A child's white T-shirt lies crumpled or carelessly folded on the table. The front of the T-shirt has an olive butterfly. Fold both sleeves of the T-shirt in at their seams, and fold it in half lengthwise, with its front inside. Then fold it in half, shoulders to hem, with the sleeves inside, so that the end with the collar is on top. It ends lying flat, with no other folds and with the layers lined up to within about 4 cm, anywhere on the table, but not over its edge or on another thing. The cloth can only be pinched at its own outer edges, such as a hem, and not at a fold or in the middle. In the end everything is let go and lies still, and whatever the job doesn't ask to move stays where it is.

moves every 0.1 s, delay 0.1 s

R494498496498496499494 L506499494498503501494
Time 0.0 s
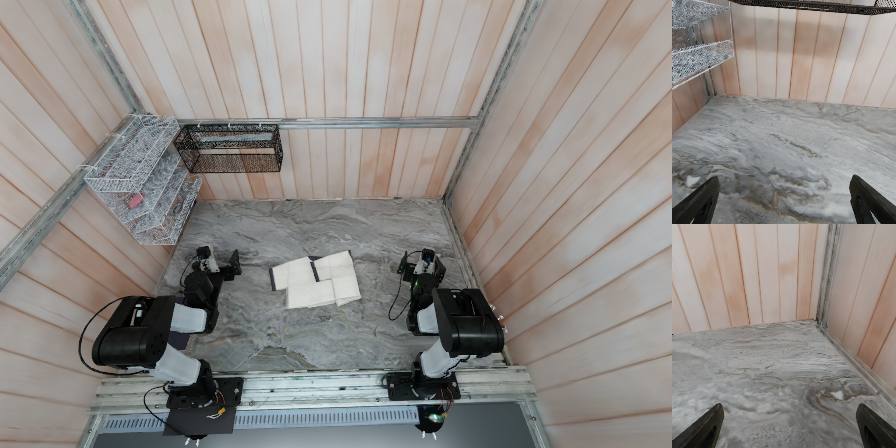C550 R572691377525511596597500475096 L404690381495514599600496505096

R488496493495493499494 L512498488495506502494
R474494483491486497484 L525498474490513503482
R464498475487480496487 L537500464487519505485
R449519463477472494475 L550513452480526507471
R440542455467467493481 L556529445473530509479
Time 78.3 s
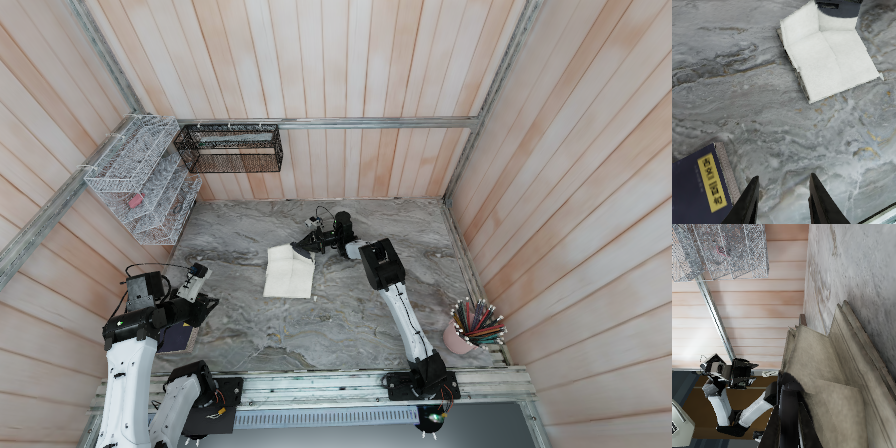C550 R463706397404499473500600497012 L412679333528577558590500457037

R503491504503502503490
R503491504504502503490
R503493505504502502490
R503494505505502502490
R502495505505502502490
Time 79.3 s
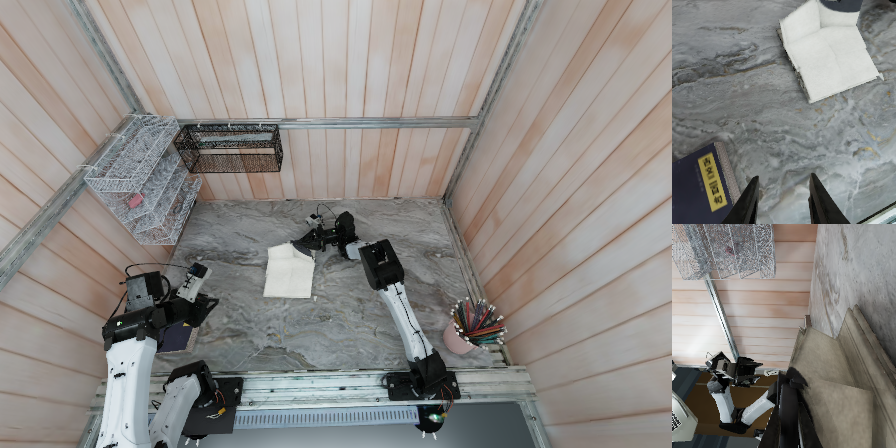C550 R464703398404498473498600500012 L412679333527577558590500457037

hold
hold
hold
hold
hold
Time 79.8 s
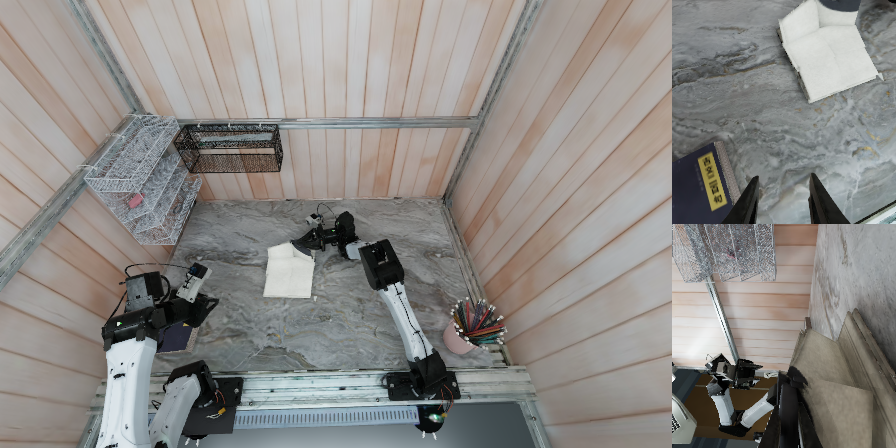C550 R464703398403497475497600500012 L412679333527577557590500457037

hold
hold
hold
hold
R500500499500499500526
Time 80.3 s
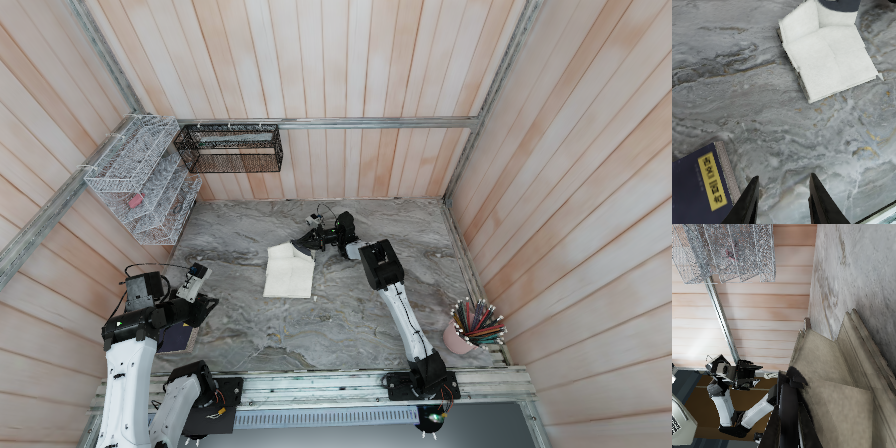C550 R464703399403498475498600499012 L412679333527577558590500457037

R500500499500499500526
R500500499500500500521
hold
hold
hold
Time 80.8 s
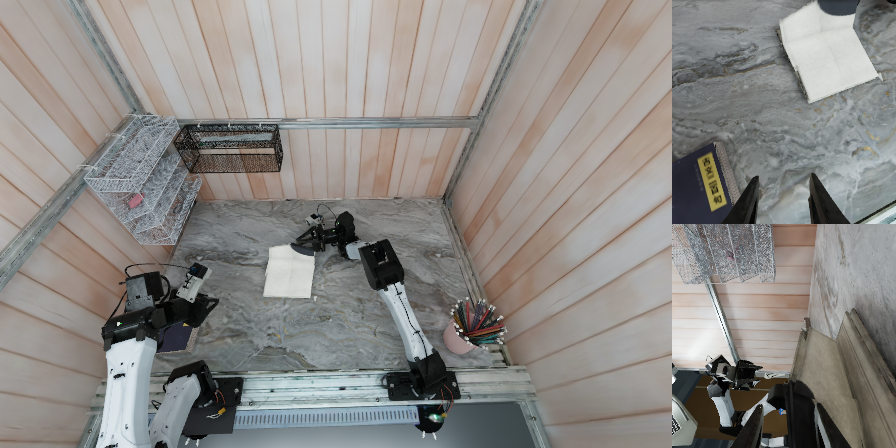C550 R464704398403498475498600499037 L412679333528577558590500457037

hold
hold
R517497508500504501500
R533493517500508501500
R541486519500509502500
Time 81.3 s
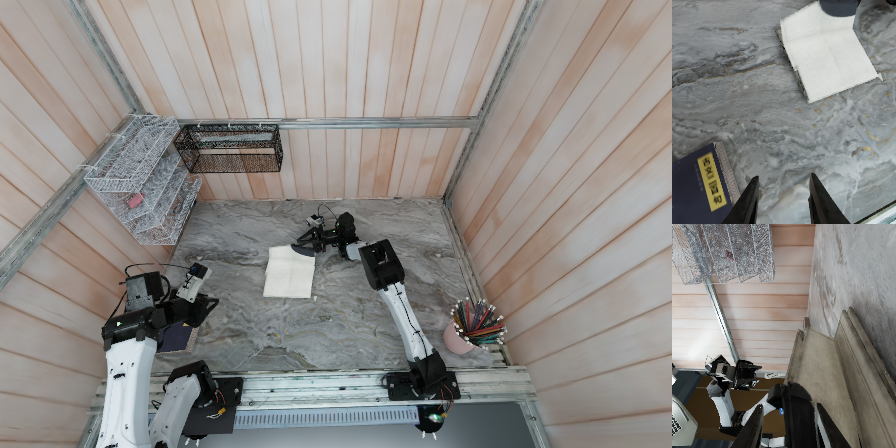C550 R465705399403498476498600498037 L412679333528577558590500457037

R541475518501509502500
R540465509509513502500
R541461501516518501500
R538459495529522497500
R537463498539525493500
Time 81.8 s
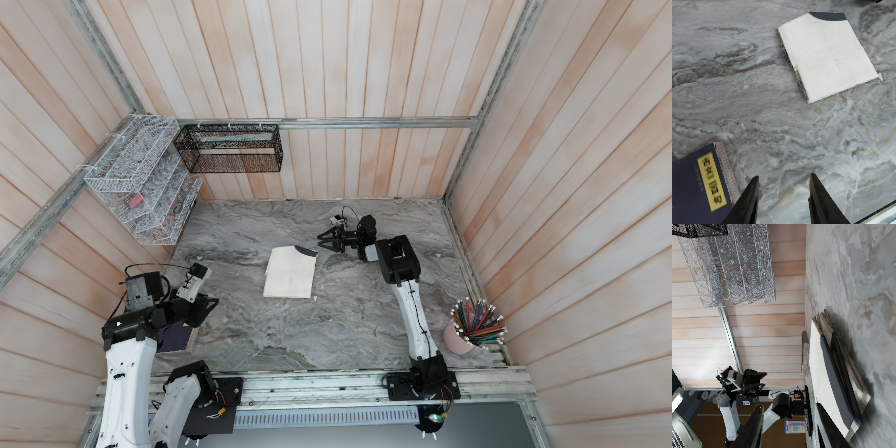C550 R484704402400499494499600497037 L412679333528577558590500457037

R537459508548526486500
R539454517554526480500
R543450519553522472500
R546450513549519465500
R548484497535512458500
